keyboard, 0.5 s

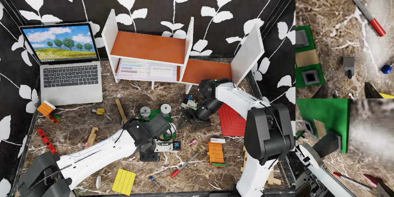R 175 747 270, -53 76 -38, 78 61 13, 96. L 31 728 168, 28 96 1, -4 2 -100, 53. Camera 818, 0 87 49, 100 -1 0

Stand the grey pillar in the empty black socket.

R> r1 w1 L> a3 f9 s3 k1 q1 j1 x1
